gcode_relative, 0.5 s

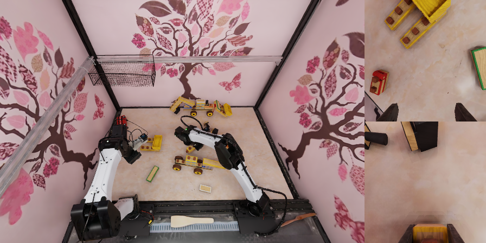R 395 -77 35, 40 -53 -75, -82 -57 -4, 31. L 254 316 163, 35 -5 -94, -69 -69 -22, 59. Camera -123 63 887, 63 -1 -77, -2 -100 0

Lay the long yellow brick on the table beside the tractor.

T1 G91 G1 X0.0 Y-0.3 Z0.1 A-0.4 B0.1 C0.0 S17.0
T2 G91 G1 X0.7 Y0.1 Z1.9 A-0.2 B-0.3 C-0.1 S59.3
